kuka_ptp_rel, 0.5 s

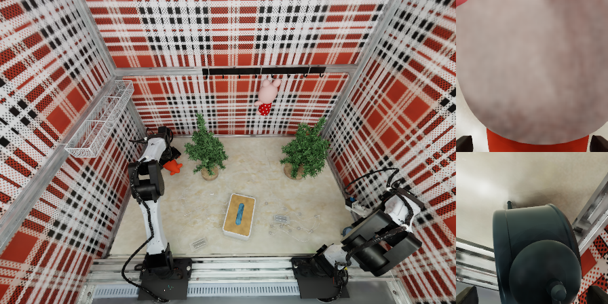R joints -56 80 58 -69 6 -80, 108 -495 105, -9 -4 -100, 40 -92 0, 80. L joints 6 133 114 -59 -8 -39, 499 383 64, 21 16 -96, 72 -69 5, 87. Camera -121 55 879, 65 0 -76, -1 -100 0

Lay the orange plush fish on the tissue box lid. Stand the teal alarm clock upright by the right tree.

R: PTP_REL {A1 -0.41, A2 0.59, A3 -2.63, A4 3.34, A5 0.01, A6 -0.38}
R: GRIP(79.7)
L: PTP_REL {A1 0.07, A2 1.29, A3 -0.75, A4 2.00, A5 0.05, A6 0.11}
L: GRIP(87.2)
